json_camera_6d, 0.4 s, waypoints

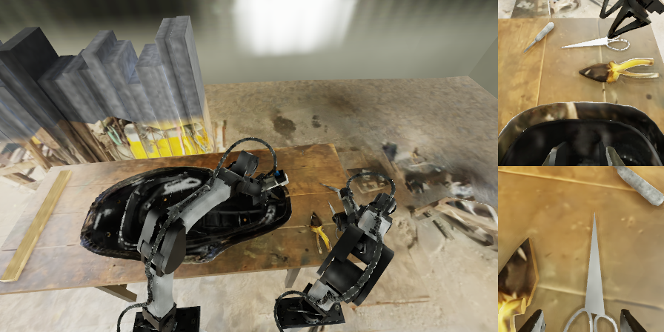R 351 194 886, -12 9 99, 97 -20 14, 58. L 99 107 841, 79 33 52, 7 79 -61, 35. Camera 892, -3 -63 -77
{"right": {"position": [0.351, 0.194, 0.886], "rotation": [-0.215, -0.974, 0.067, 0.969, -0.205, 0.135], "gripper": 0.058}, "left": {"position": [0.099, 0.107, 0.841], "rotation": [0.614, -0.520, -0.594, 0.072, 0.786, -0.614], "gripper": 0.035}}

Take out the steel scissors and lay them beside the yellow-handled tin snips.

{"right": {"position": [0.347, 0.164, 0.821], "rotation": [-0.214, -0.973, 0.082, 0.969, -0.201, 0.141], "gripper": 0.058}, "left": {"position": [0.088, 0.130, 0.880], "rotation": [0.701, -0.518, -0.490, 0.118, 0.761, -0.637], "gripper": 0.000}}
